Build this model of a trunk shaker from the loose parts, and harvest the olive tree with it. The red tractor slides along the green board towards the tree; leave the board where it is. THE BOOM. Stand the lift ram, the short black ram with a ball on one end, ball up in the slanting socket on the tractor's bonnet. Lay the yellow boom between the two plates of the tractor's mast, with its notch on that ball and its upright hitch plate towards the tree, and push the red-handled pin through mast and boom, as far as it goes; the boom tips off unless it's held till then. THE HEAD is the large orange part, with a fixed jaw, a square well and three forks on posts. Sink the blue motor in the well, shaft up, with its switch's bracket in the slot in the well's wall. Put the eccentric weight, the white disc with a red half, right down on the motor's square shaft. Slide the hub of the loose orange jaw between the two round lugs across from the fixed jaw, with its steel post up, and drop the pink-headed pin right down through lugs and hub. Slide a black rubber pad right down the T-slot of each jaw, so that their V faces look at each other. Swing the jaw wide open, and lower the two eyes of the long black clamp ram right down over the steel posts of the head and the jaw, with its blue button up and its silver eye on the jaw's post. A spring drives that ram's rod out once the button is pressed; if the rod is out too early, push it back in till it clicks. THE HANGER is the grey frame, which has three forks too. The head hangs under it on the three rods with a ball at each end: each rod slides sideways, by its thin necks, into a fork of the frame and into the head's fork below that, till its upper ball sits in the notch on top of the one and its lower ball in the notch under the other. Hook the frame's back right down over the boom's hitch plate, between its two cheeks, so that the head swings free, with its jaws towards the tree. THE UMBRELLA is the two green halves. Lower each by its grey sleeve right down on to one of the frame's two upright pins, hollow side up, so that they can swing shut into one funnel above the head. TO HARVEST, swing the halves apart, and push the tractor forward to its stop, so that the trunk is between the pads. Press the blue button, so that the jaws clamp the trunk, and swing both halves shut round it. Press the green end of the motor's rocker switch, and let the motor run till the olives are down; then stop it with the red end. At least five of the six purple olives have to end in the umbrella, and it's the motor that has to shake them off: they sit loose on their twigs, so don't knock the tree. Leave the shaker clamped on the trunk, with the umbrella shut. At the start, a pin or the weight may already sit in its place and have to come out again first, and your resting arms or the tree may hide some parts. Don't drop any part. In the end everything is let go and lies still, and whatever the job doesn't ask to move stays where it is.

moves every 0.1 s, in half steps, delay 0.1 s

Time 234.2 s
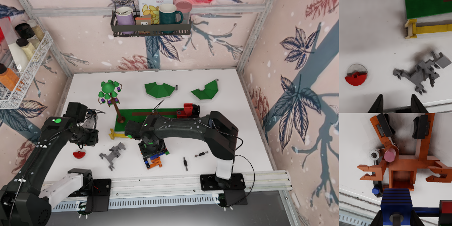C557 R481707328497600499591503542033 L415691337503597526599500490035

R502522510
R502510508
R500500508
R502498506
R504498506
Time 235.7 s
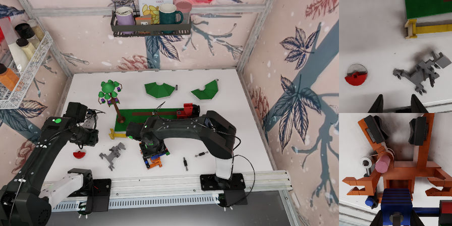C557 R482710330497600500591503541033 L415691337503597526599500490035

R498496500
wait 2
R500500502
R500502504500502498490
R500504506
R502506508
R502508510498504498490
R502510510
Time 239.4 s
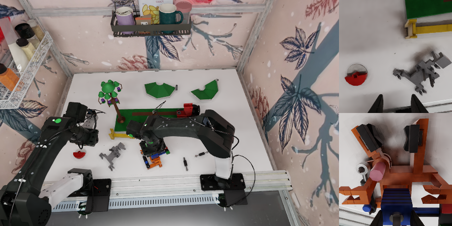C557 R482712331498600500592502539033 L415691337503597526599500490035

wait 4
R502504500500500498490
R502506500
R502506500498500496490
R500506500
R500504500
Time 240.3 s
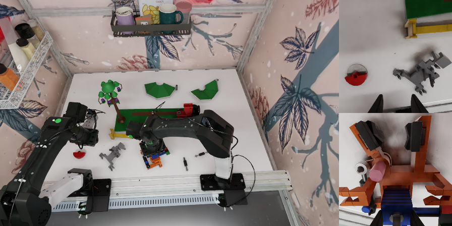C557 R482713331499600499592501540033 L415691337503597526599500490035

R500502502
R500504502
R500506502500500498490
R500508502
R500510500498500496490
R500508500
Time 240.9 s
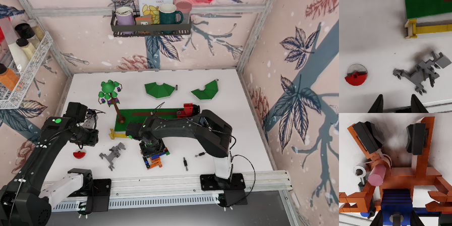C557 R482714331500600499592500540033 L415691337503597526599500490035

R500506500
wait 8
R500504502
R500510500502498500490
R500516500504496502490
R500520500504494502490
R504526498504494502490
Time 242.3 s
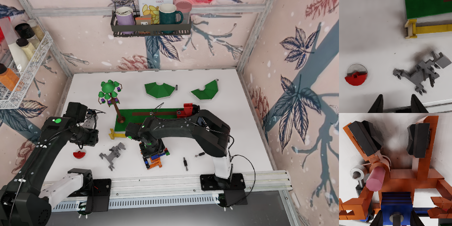C557 R482716331501600499592499540033 L415691337503597526599500490035

R502526498506492504490
R504522498506494502490
R502514500504494502490
R500506500504496502490
R504506500
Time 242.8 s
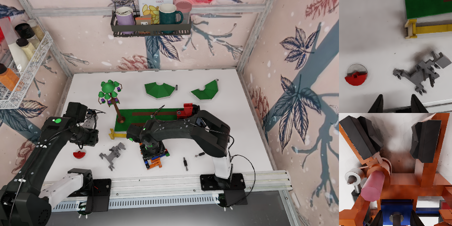C557 R482719331500600500591500541033 L415691337503597526599500490035

R504506500
R504506500
R504504500
R504504500
R504504500
R504504500
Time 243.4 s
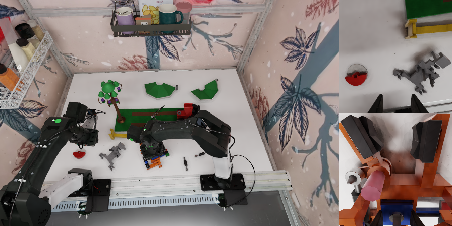C557 R482719331499600501591501542033 L415691337503597526599500490035

R502504500
R504504500
R502504500
R502504500500498498521 L490506500504488500500
R502504500500498498521 L482512499506474502500
R502502500500500498515 L464524500510448504507
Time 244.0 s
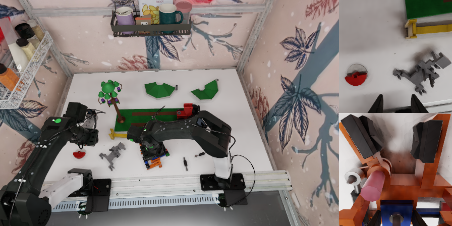C557 R481719331498600502590501543045 L415691337502596526600500491035

R508502502 L448534504512428507507
R508494502500504498500 L438538505514412507507
R508484502502504502500 L432538509516406509500
R506466502502502504500 L432536509520404509500
R506450502502502506500 L430534507522402511500
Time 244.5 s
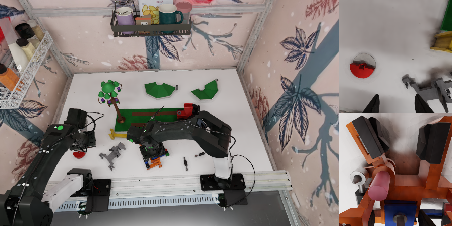C557 R481719331498600502590501544053 L406699337485595528593503538044

R532430507506502508500 L432534501524402511505
R555412515509502512500 L432532497526400511505
R599414522513502513500 L434534491528400511506
R629424532518500511500 L437534485530400511500
R647438535518498509500 L445530481528410511505
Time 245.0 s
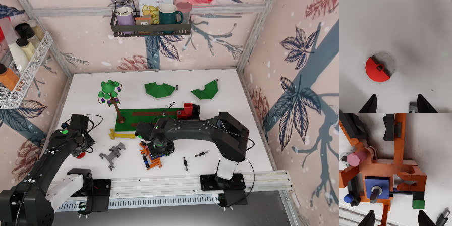C557 R496708333494600508590502543053 L396707336465590525558500582052

R647444535520496509500 L451524480526418511500
R645444535520494509500 L459516482522434509500
R643446532520492507500 L467512482520448509500
R627452526516490505500 L475508485512466509500
R609460519512486503500 L481504487508478508500
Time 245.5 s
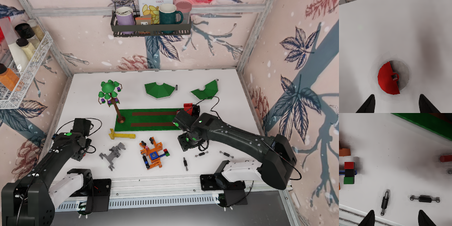C557 R527699341490597520592501539053 L391711333455587520525491596054

R578470508506484502500 L484502491504486508500
R554476500504484504500 L486502489500490506500
R522482495502484506500 L488502489500494506500
R502486492500486506500 L489504487498494506500
R490488494500490508500 L490504490498496506500
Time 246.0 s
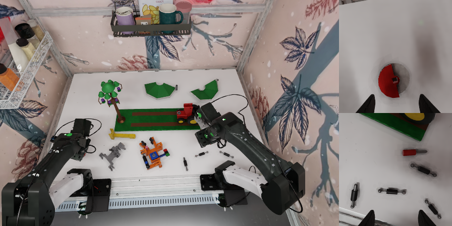C557 R540696343492597523590497543053 L390711333453586520521489597054

R488488495502494508500 L492502492
R488488497502496510500 L494500496
R488488499502498510500
R490488500502500508500
R492488502502500506500
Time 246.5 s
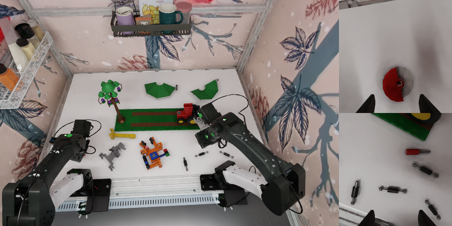C557 R540696342490597522589499546053 L389711332451585519519489598054

R496490502
R498490504
R498492506
R498492506
R498496504
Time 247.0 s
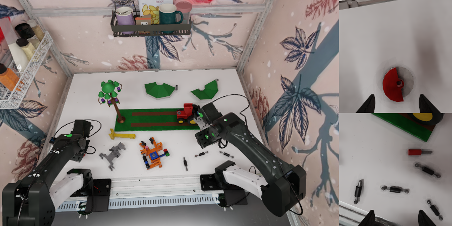C557 R539695342488597522589501546053 L389711332451585519519489598054

hold
hold
hold
L498516502496498500500
L494530502492496500500
L494528504492496500500
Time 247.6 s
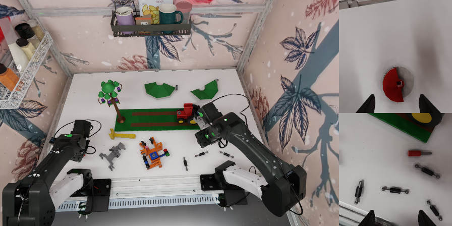C557 R539695342488597522589501546053 L388712332451585518518490598054

L494522506
L496514510500500498500
L498512510500500498500
L500514508
L500516506496502498500
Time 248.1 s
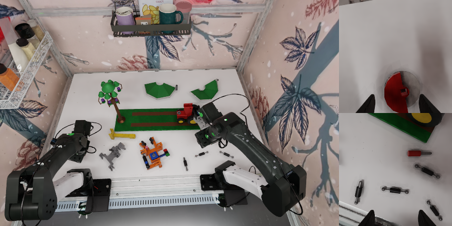C557 R539695342488597522589501546053 L387716332450586513516494599054

L500516506
L500518506496502498500
L500518506
L500518506496502498500
L500516506496502498500
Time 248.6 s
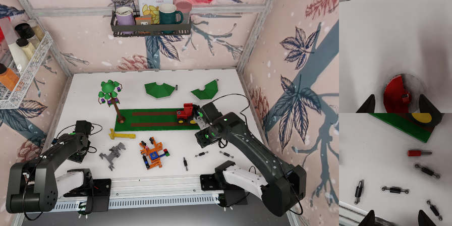C557 R539695342488597522589501546053 L386719332450586511516497599054

L500518506
L500518506496500498500
L502514506
L502508506
L502502506
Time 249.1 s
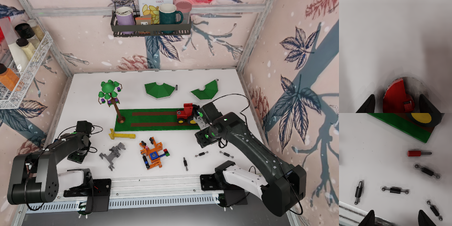C557 R539695342488597522589501546053 L386722332450586508516500599054

L502500506
L504500504
L504500504
L504500504
L504500504
L504500504
L502500504
L502500504
L502498504
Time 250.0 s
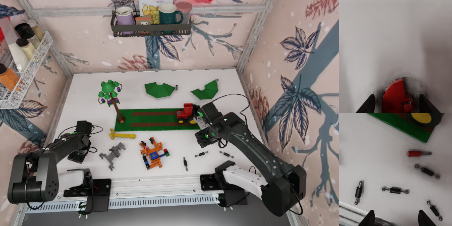C557 R539695342488597522589501546053 L386722333450586508516500599054

L500498504
L500498504
L500498504500502500471
L500498504500502500471
L500498502500500500484
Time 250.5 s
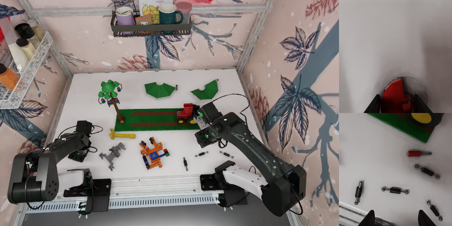C557 R539695342488597522589501546053 L386722333451587508516500599035

L500498502500500500491
L500498502502500500491
L500498500500500500491
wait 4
L500470500
L500442500500502500490
L508394498500516498490
L516364491494530496490
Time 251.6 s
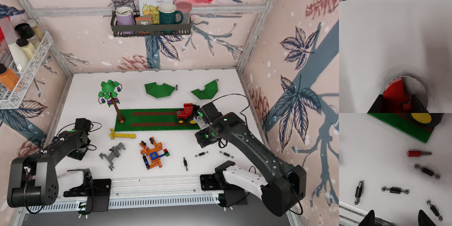C557 R539695342488597522589501546053 L386714336452587513518496598036

L533350477486548493490
L549354468478562493490
L572374461470578493490
L588386460470588493490
L600406462472594495490
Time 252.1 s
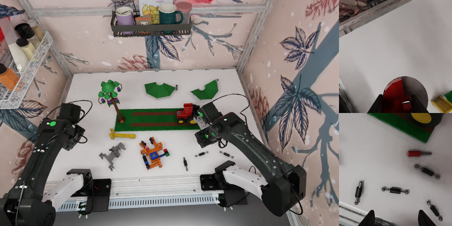C557 R539695342488597522589501546053 L396681336463588529554495584036

L604420467476596495490
L607438471480596495490
L607450475484594497490
L611462481490592498490
L613470487494592498490
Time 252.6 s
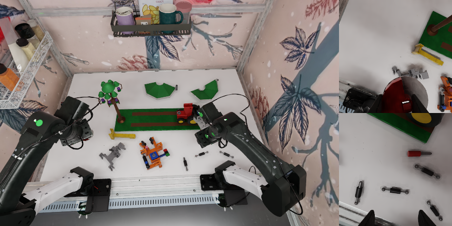C557 R539695342488597522589501546053 L418665332489591539594497533036

L614478493498590496490
L618482497502592496490
L626492502506592494490
L634496506510594490490
L642504508515596487490
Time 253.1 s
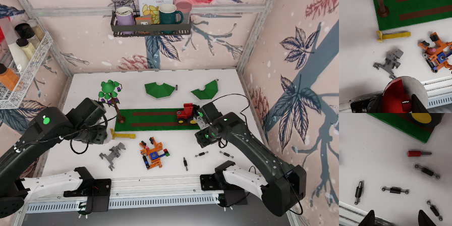C557 R539695342488597522589501546053 L439663329512593536596498474036

L646512511517598483490
L650530507521600481490
L652546505521600481490
L656570505523600479490
L660584507525598475490
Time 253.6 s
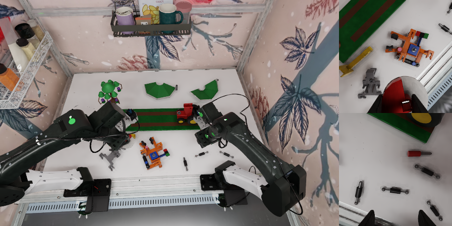C557 R539695342488597522589501546053 L461672329534590526565498424036

L644604508525586473490
L632614508523576471490
L606608511519556471490
L587596514517540473490
L569554517513526475490
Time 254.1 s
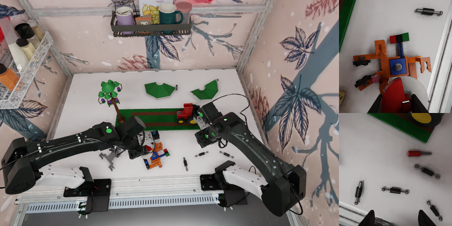C557 R539695342488597522589501546053 L475701329543589514530500404035

L555520519509516476490
L545498516507508480490
L534498512503504484490
L524502507501504488490
L520500505500504490490
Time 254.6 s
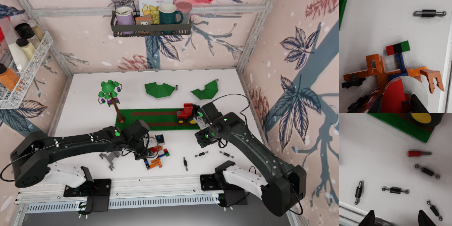C557 R539695342488597522589501546053 L480705330547587514525502403035

L518496503501504488490
L518496503501502488490
L518496503501502488490
L518496503501502488490
L514498503500502490490
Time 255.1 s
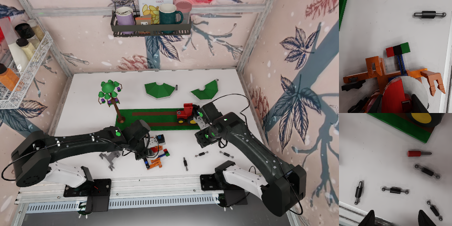C557 R539695342488597522589501546053 L481705331550586514524502403035

L510500500
L506500500
hold
hold
hold
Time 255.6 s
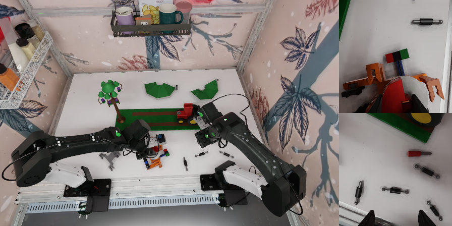C557 R539695342488597522589501546053 L482705331553584514523501403035

L496502500
L498502500
L496504500498498502490
L494506502
L494508504498498504490
L494510506
L494508504498498504490
L494506506498496504490
